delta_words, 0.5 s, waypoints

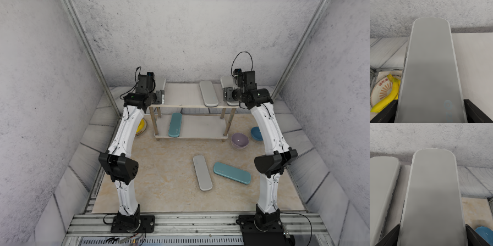R 250 507 660, -5 55 83, 100 -3 8, 75. L -156 521 650, 6 56 83, 100 -2 -5, 75. Camera 900, 0 75 66, 100 -1 0

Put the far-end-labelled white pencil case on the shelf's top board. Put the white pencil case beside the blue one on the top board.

R left 3 down 17 away 8 tipnear 2 ccw 1 tipleft 1 close 41 L left 9 down 13 away 7 tipnear 1 ccw 2 tipleft 1 close 41
